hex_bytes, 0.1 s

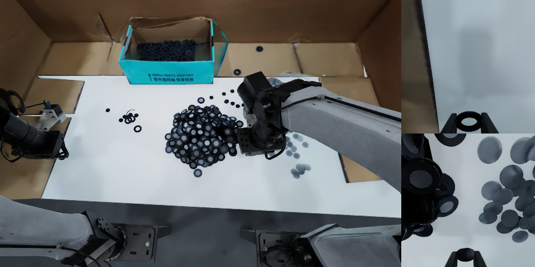R 135 527 182, 0 100 -2, 100 0 9, 18. L -409 529 174, 2 100 -4, 100 -2 -2, 24. Camera 567, -2 91 41, 100 2 0

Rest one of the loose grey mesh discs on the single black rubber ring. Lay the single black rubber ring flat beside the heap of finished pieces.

7FB7FF8037FD7F7800F6A7FE802805800800800E0B
